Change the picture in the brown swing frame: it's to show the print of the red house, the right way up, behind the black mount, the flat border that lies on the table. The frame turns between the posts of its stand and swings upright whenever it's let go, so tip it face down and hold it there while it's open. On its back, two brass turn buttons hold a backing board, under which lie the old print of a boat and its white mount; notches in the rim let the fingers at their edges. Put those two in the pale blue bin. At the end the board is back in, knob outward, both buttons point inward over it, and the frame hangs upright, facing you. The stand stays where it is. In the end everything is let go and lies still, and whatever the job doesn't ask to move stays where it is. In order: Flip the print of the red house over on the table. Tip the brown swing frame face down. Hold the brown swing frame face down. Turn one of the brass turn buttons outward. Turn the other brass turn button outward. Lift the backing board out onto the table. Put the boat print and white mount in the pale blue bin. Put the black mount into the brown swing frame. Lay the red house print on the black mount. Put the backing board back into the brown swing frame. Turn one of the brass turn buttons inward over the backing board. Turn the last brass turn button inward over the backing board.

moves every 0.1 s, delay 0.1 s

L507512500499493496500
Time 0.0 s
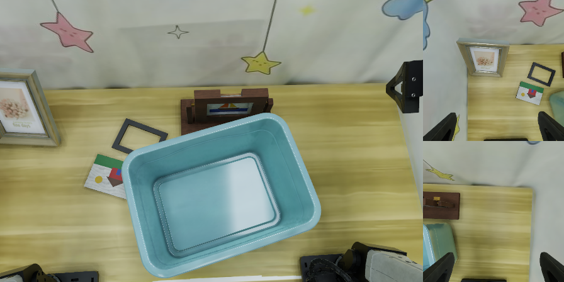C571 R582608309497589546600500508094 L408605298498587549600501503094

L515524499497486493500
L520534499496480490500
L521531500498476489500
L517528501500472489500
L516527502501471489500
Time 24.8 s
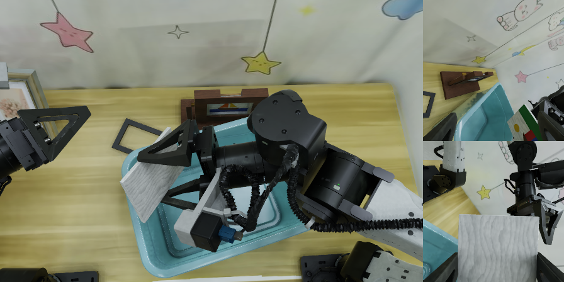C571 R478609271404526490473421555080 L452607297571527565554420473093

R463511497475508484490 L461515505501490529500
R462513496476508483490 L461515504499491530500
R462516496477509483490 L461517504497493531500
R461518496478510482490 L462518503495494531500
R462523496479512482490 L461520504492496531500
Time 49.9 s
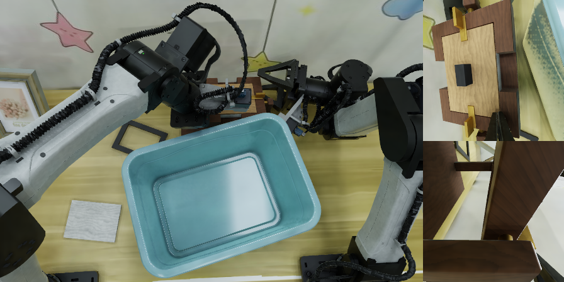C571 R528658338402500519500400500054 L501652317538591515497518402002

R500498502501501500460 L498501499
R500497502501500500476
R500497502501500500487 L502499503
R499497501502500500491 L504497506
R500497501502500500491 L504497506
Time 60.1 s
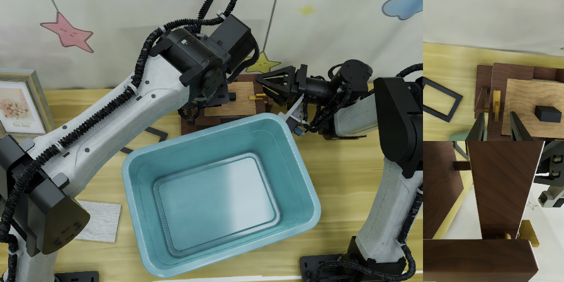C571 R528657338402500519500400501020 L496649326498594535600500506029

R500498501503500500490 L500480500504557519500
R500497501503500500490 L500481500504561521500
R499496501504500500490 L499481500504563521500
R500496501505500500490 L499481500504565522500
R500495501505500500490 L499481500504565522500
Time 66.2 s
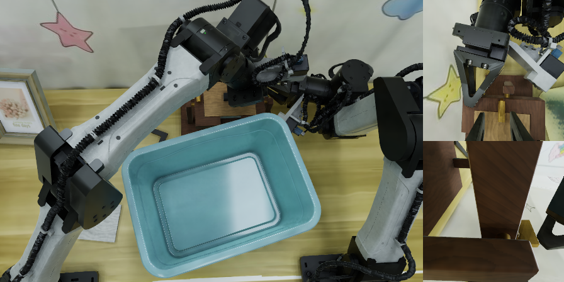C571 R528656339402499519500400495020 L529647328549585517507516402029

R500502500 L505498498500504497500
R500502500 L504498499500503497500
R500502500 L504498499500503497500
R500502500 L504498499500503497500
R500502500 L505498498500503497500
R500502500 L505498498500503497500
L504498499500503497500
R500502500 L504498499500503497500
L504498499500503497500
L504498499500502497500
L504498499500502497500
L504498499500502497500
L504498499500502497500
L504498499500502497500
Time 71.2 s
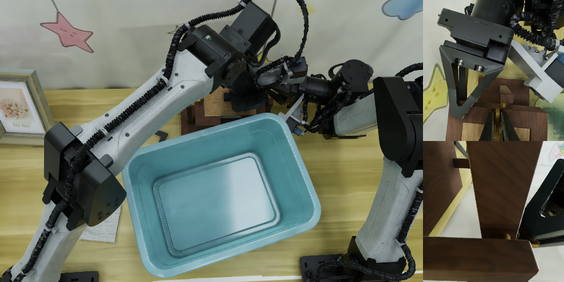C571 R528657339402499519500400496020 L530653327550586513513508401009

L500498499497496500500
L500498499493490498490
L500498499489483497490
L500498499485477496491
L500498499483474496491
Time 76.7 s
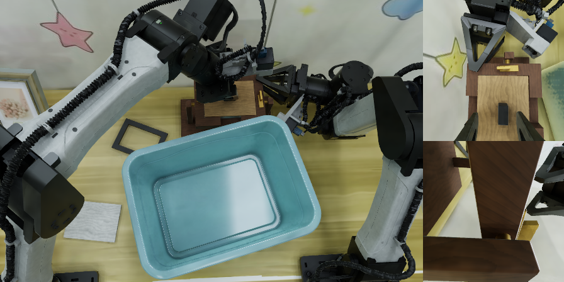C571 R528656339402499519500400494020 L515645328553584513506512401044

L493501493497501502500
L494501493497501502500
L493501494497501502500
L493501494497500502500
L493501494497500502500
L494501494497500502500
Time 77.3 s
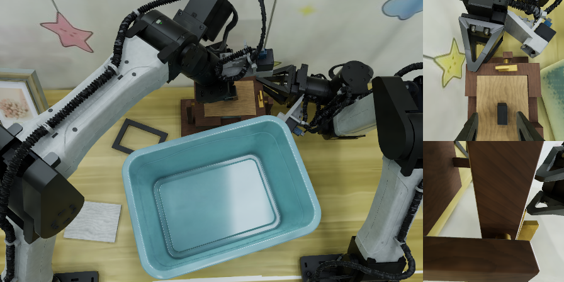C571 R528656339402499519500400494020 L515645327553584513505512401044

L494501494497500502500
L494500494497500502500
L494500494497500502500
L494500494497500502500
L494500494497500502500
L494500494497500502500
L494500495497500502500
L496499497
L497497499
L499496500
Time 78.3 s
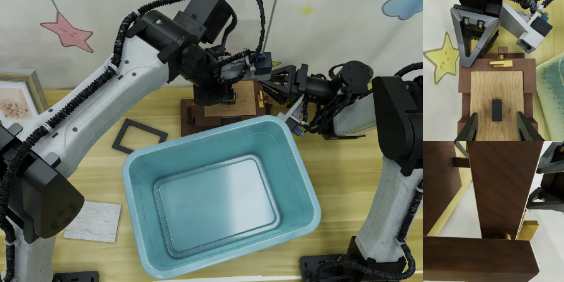C571 R528656339402499519500400494020 L513646325550586510505508400044

L499496501
L500495502
L500496502
L500495502
L500495502
L500496502
L500495502
L500495502
L500495502
L500495502
L500497503
L500499505
L500502505
L500505504500500500500
L501506504
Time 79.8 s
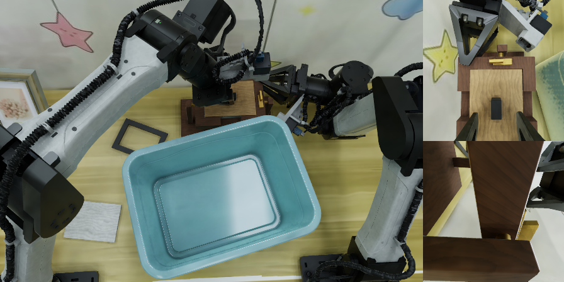C571 R528656339402499519500400493020 L513647326550586509505508400044

L501509503499500501500
L502512503
L501513503
L501516503498500501500
L501518503497500502500
L502519503497500502500
L501520503497500502500
L501517503498500502500
L501514503
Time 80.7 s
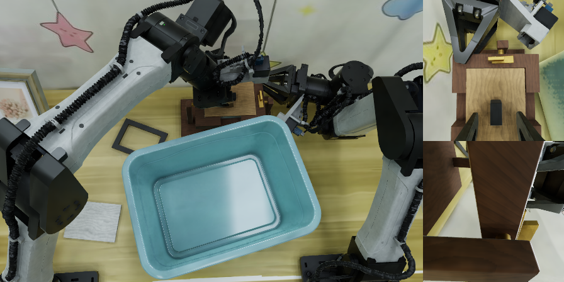C571 R528656339402499519500400493020 L513650326549587507505506400044

L501515503498500502500
L501518503497500502500
L501518503497500502500
L501517503
L501514503
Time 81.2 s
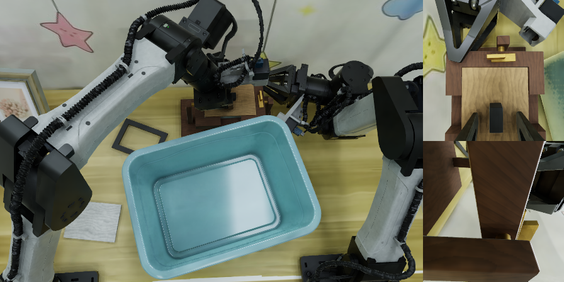C571 R528656339402499519500400493020 L513653326548588506505504400044

L501515503498500502500
L501515503
L501515503
L500515502
L499515501
L500500500500500500500
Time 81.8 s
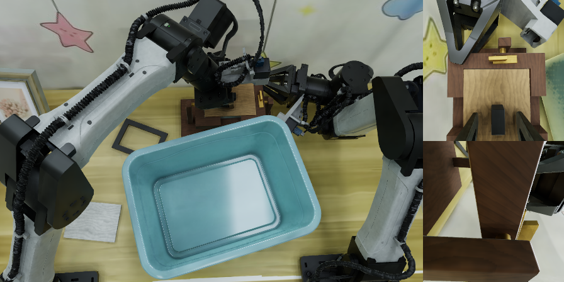C571 R528656339402499519500400493020 L514653326548587506504504400044

L500500500
hold
hold
L500501500500500500460
L500501500500500500460
L500501500500500500478
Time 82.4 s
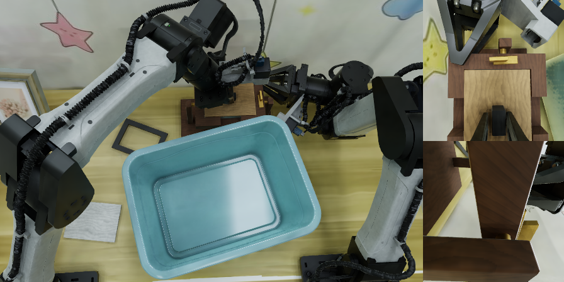C571 R528656339402499519500400493020 L514653326549587505504504400013

L500501501501499500487
L499501502501499500487
L500501501500499500487
L499490501502500499490
L499479501504500498490
L497468500506501497490
L494456499507502496490
L481452495507504497490
L468449492506505498490
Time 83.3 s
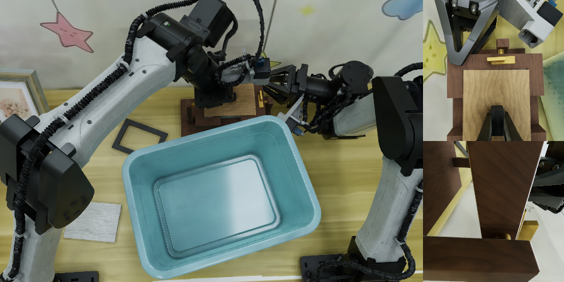C571 R528656339402499519500400493020 L513652326549587505502504400013

L456448489505506500490
L462457489505505501490
L456470486503503502490
L458481480501503502490
L456485477500503502490
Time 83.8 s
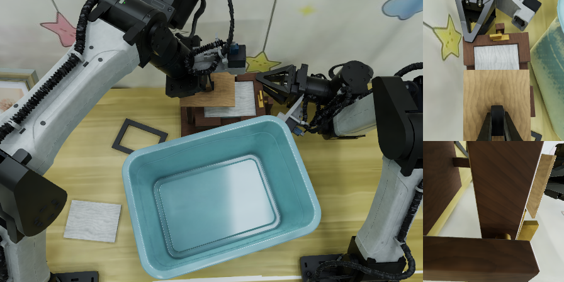C571 R528656339402499519500400493020 L499642324548588505498506400013

L466481483
L466480484503501499490
L465482482502501498490
L459485479
L469483485503501498490
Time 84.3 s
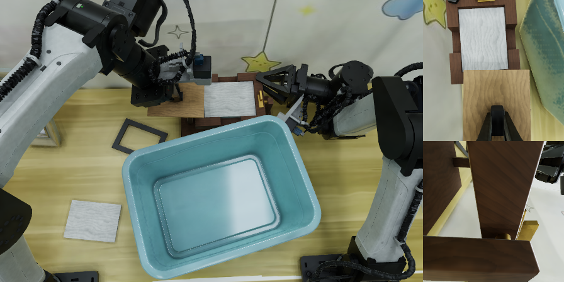C571 R528656339402499519500400493020 L483642320545589503499504400013

L469486483503500498490
L469489481502500498490
L463493478501499498490
L470490485503499498490
L471492484503499498490
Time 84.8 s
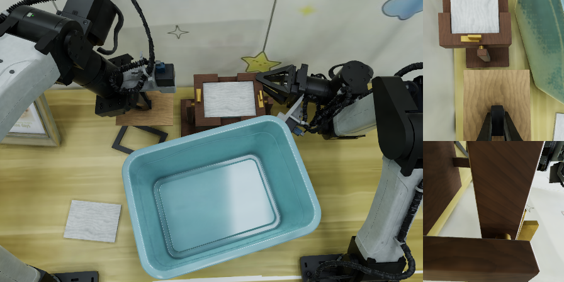C571 R528656339402499519500400493020 L467643316544590503504502400013

L471495481503499497490
L465498479502498497490
L472495486504498497490
L475497487505498497490
L476501484505498497490
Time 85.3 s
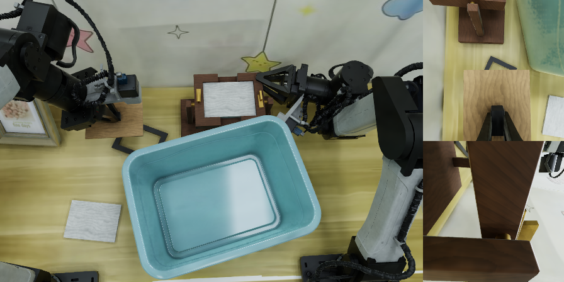C571 R528656339402499519500400493020 L454646310543590503509500400013

L471506481504497497490
L476501488505498497490
L479505488506498497490
L481510486506499497490
L476516481505498497490
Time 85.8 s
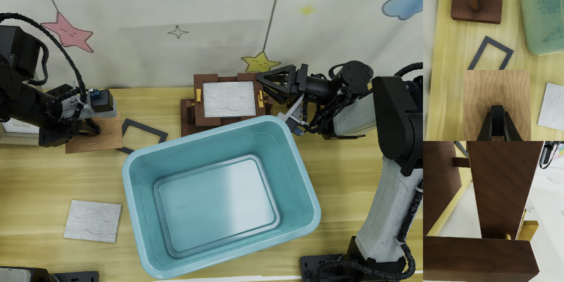C571 R528656339402499519500400493020 L443653304544590504515497401013

L482508488505499498490
L487512489506500497490
L491517488506502497490
L488526481505501497490
L492518488506501498490
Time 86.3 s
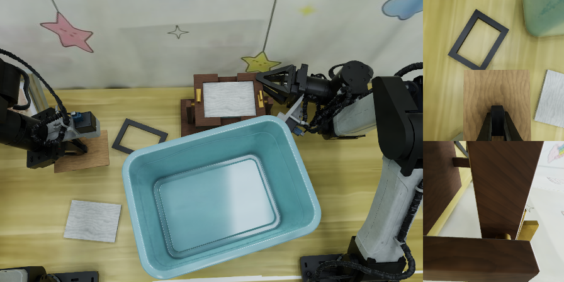C571 R528656339402499519500400493020 L435664297546589503518494402013

L497516492507503498490
L502514496508504498490
L503517494507504497490
L503516494505504498490
L503513496505503498490
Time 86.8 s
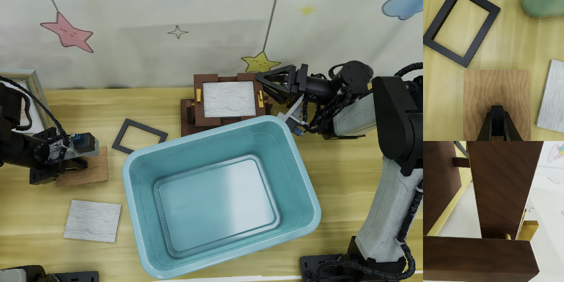C571 R528656339402499519500400493020 L433672293547588504515497401013

L503512498504502498490
L503511498503501498490
L503510498
L503509498
L503509498
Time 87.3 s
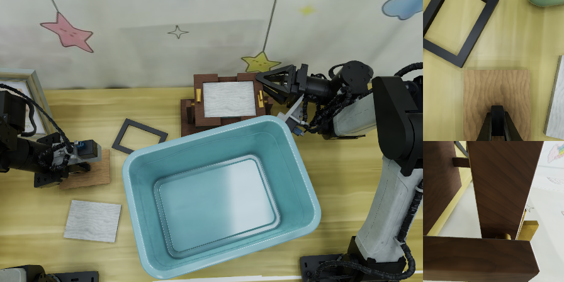C571 R528656339402499519500400493020 L433677293547588506513499401013

L503509497
L503507497
L503504497
L503502497
L503501496
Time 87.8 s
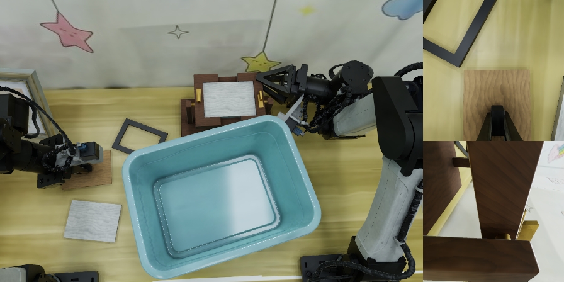C571 R528656339402499519500400493020 L433679293547588506513500401013

L503500495
L503500494
L503500494
L503500494
L503500494
L504500494
L503500495
L502499497
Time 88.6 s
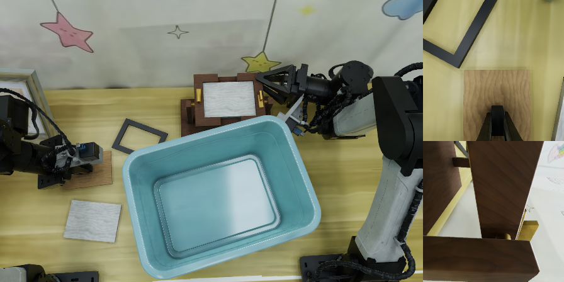C571 R528656339402499519500400493020 L434679293548587506513500401013

L501499497
L501499497
L501499497
L501499497
L501499497
L501499497
L501499497
L501500497
L501500498
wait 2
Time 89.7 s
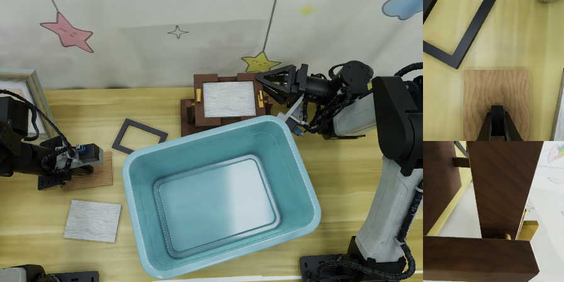C571 R528656339402499519500400493020 L434679292548587507513501401013

L501500499499500500537
L501500499499500500537
L500499500499500500526
hold
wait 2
L499483502500500501540
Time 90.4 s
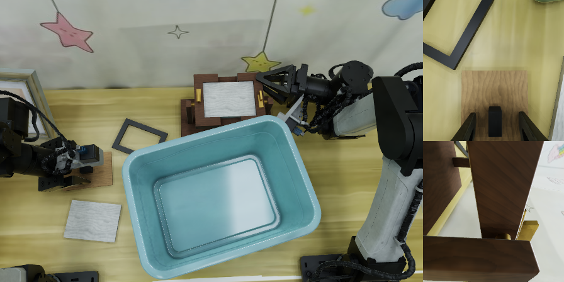C571 R528656339402499519500400493020 L434679292549587506513500401049

L499467503500499501540
L503447510501498502523
L506434516502497503500
L517434517501498503500
L528440514498500504500
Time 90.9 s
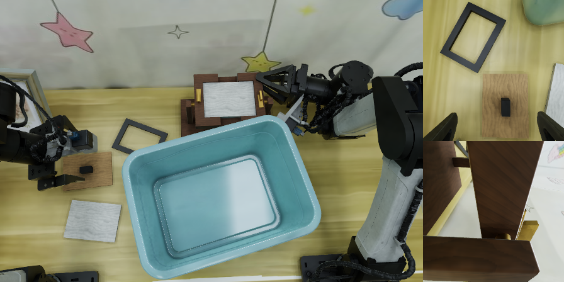C571 R528656339402499519500400493020 L436661298548587512513507401092

L537450513497502504500
L541455515497502504500
L539467515497501504500
L536479515496500503500
L532486515496500504500
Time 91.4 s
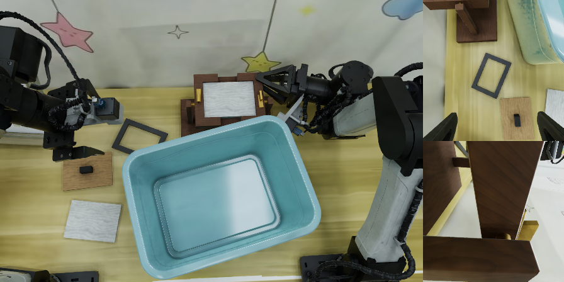C571 R528656339402499519500400493020 L454643305548587510503510401092

L532487517497499503500
L535486519499500503500
L536487519500500502500
L538489520501499502500
L538491520501499502500
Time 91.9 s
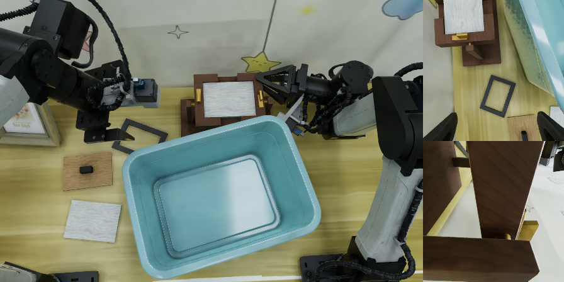C571 R528656339402499519500400493020 L470638310549587506497509400092

L539492521
L540494522501498502500
L540496521502497501500
L540498521502497501500
L541499521502496500500
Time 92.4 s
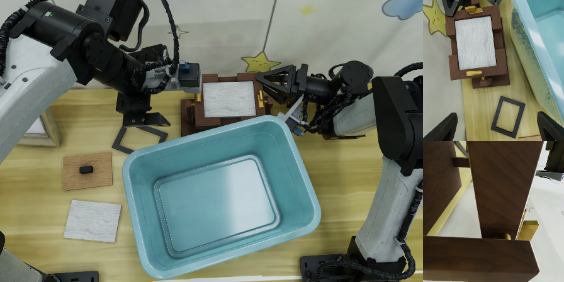C571 R528656339402499519500400493020 L486636316549587506493510401092

L543500524503495499500
L543502523503494499500
L544505524503493498500
L545507526505492497500
L544508526506491496500
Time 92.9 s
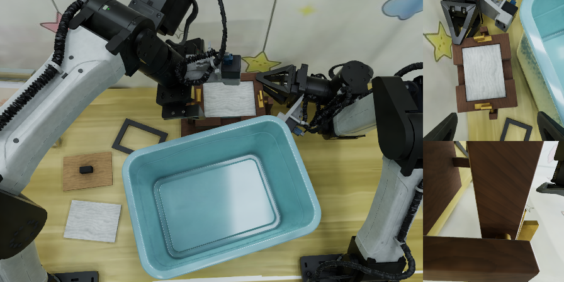C571 R528656339402499519500400493020 L502638320551586505495509401092

L534505525506492496500
L528506524506492496500
L522508524506492497500
L521510522506492497500
L520512520505493497500
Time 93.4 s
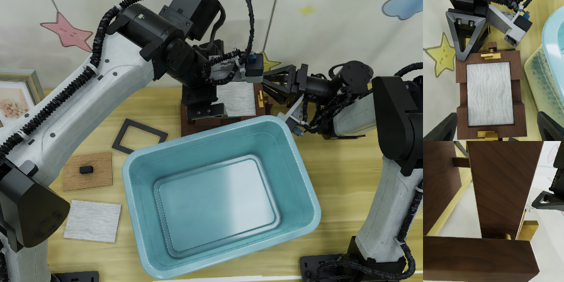C571 R528656339402499519500400493020 L510642323552585508501509400092

L517514517504494498500
L512516515503495500500
L509518514502496501500
L508518513502497501500
L508517512502497501500
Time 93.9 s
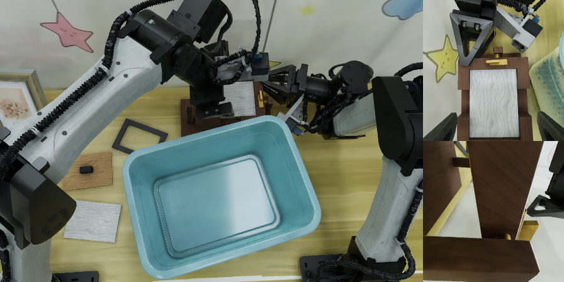C571 R528656339402499519500400493020 L513645324552585509503509400092

L508516512502497501500
L508514512502497501500
L508512511502497501500
L508509511503497500500
L508506511504497500500
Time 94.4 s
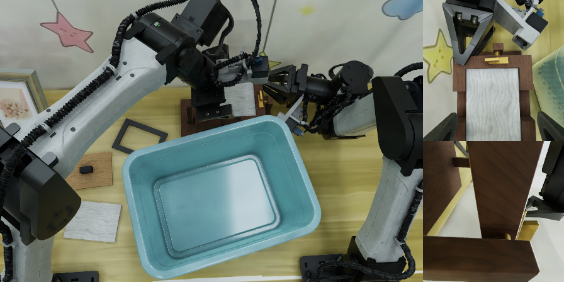C571 R528656339402499519500400493020 L513648324551586508503507400092

L508505511504497500500
L508505511504498500500
L508505511504498500500
L508505511504498500500
L508505511504498500500
L508505511504498500500
L508505511504498500500
L507503510504498499500
L505499509503498499500
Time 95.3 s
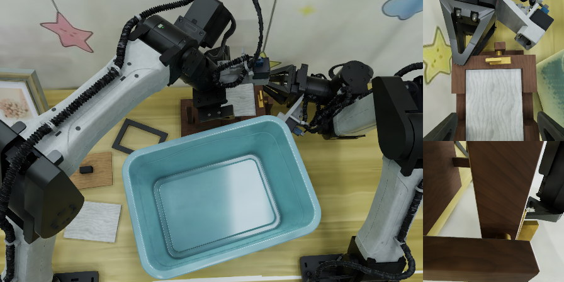C571 R528656339402499519500400493020 L514650325550586509504508400092

L503495507503498498500
L502495505
L502495505
L501496504
L501496503
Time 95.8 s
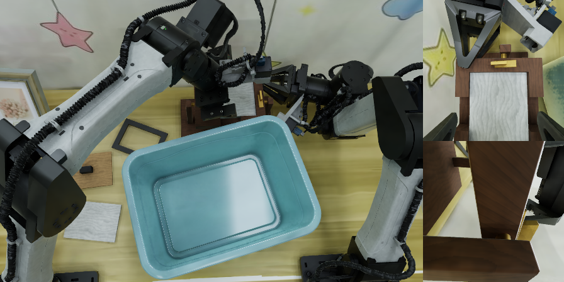C571 R528656339402499519500400493020 L514650326550586511505510401092

L501496503
L501496503
L501496502
L501496502
L500497502
L500497501
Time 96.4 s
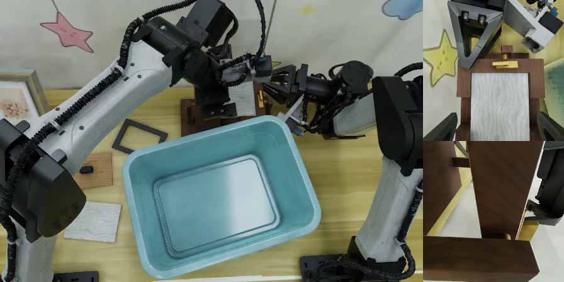C571 R528656339402499519500400493020 L515650327551585512506510401092

L500497501
L502499500501501500500
L503501499
L503504499500501501500
L502507499
L501508500499501501500
L501510500498501501500
L500511500
L500510500498501502500
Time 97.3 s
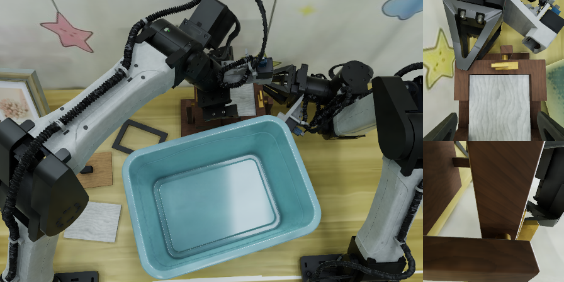C571 R528656339402499519500400493020 L515652327550586510505509401092

L500509500
L500509500498501501500
L500509499
L499509499498501502500
L499510499
